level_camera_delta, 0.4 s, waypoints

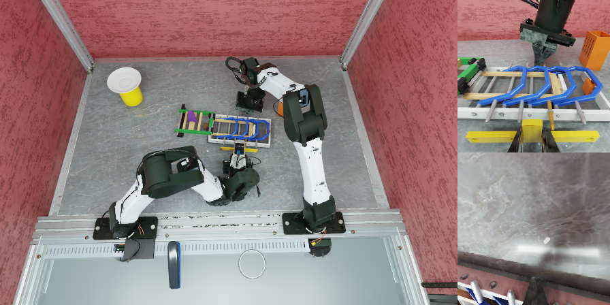R 61 892 630, -25 97 3, 96 26 -10, 0. L 40 866 456, 8 20 98, 100 -1 -8, 17. Camera 917, 0 89 46, 100 0 0

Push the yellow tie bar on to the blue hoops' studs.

R499495498500500501500 L503501502499503500483
